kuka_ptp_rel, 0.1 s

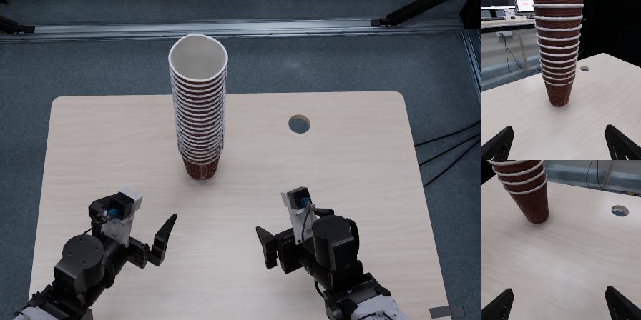R joints 20 84 35 16 -6 1, 371 -153 110, 74 39 -55, 42 -91 -7, 95. L joints -30 90 33 44 0 0, 380 88 162, 84 -49 -23, -51 -86 0, 94. Camera -10 -19 1091, 46 -5 -89, -3 -100 4

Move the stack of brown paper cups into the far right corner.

R: PTP_REL {A1 0.83, A2 8.76, A3 1.84, A4 11.69, A5 -0.77, A6 -0.53}
L: PTP_REL {A1 0.04, A2 -1.61, A3 -0.81, A4 -1.14, A5 0.03, A6 0.01}
L: GRIP(94.3)
